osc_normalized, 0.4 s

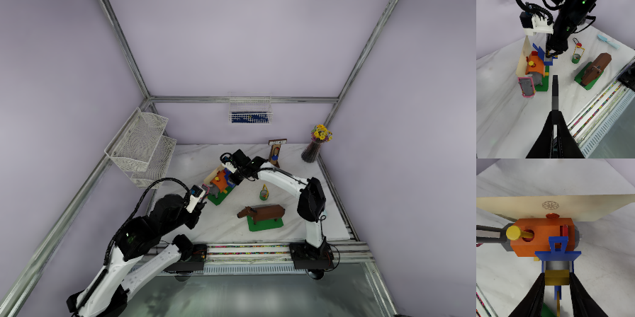R 337 77 163, 31 40 -86, 78 -62 -1, 32. L 128 203 281, 61 -48 -64, -62 -78 -1, 6. Camera -125 63 892, 63 -2 -77, -1 -100 1

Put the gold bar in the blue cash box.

[0.000, 0.001, 0.001, 0.001, -0.005, 0.000, 1.00, 0.000, 0.000, 0.000, 0.000, 0.000, 0.000, 1.00]
